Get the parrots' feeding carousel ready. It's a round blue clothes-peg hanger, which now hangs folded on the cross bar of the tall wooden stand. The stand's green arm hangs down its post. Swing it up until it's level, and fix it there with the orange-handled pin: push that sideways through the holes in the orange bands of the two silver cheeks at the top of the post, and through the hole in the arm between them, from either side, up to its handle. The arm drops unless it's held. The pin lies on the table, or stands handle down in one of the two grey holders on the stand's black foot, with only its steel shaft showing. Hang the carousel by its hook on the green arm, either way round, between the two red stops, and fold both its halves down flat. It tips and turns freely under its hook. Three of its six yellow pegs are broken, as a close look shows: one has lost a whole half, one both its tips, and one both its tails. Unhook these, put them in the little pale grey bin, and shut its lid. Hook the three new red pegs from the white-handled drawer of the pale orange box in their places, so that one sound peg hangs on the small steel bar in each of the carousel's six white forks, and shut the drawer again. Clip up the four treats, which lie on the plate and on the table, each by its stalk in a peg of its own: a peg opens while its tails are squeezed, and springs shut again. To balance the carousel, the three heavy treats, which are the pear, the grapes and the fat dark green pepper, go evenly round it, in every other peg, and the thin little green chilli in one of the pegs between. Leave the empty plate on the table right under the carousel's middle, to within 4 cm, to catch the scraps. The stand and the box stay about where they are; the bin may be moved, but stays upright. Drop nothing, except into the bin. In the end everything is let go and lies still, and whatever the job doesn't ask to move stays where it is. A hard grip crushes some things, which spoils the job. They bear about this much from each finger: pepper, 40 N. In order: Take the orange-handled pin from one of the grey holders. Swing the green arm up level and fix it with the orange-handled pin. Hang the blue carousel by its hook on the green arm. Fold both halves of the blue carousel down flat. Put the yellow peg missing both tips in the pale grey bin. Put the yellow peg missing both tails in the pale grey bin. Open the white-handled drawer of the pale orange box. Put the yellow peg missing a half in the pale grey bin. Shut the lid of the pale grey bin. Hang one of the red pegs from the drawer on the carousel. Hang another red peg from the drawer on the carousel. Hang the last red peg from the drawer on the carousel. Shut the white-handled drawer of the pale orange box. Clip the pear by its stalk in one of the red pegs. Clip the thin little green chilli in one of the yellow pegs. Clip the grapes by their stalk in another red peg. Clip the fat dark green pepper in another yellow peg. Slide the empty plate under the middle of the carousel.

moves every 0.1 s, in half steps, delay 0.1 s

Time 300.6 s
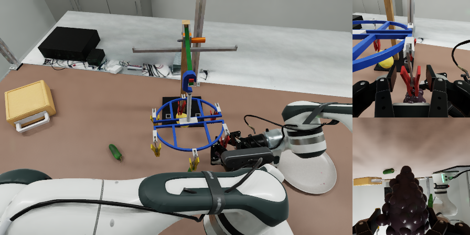C556 R539673326403521486513495401078e626569258 L540644328488534593599500512051e433588251

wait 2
L503496479
L505494459
R496506503 L508494440
R493510505 L506492426
R491514507 L502490423
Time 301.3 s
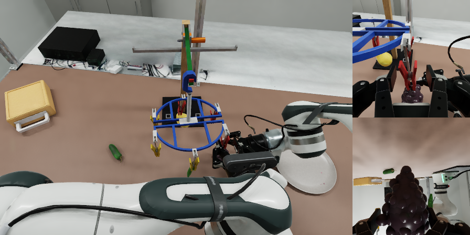C556 R539673326403521486513494401078e626569258 L541644324490534593599499511051e433587250

R487518512 L498490424
R486522514 L493492446498494502500
R482524519 L490494469498494502500
R481524521 L488496487498494502500
